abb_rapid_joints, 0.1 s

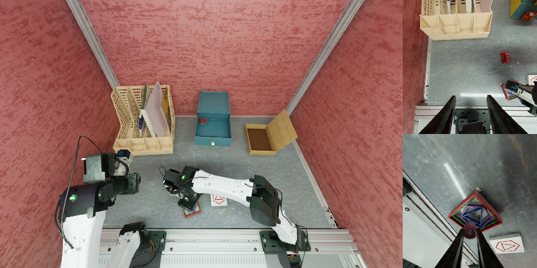R joints 69 128 110 -73 -8 4, 132 101 60, -14 2 -99, 90 -42 -13, 20. L joints 10 47 65 -78 5 8, 177 321 234, 51 0 -86, 1 -100 1, 56. Camera -47 59 799, 63 -1 -78, 0 -100 1
T_ROB_R: MoveAbsJ [69.0,127.9,109.6,-73.2,-8.1,3.8], vmax, fine, tool0;
T_ROB_R: g_MoveTo 20.4;
T_ROB_L: MoveAbsJ [9.8,46.5,65.3,-77.9,5.1,7.6], vmax, fine, tool0;
T_ROB_L: g_MoveTo 55.6;

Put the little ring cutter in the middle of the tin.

T_ROB_R: MoveAbsJ [68.3,128.3,108.6,-71.3,-8.0,3.0], vmax, fine, tool0;
T_ROB_R: g_MoveTo 0.0;
T_ROB_L: g_MoveTo 56.7;
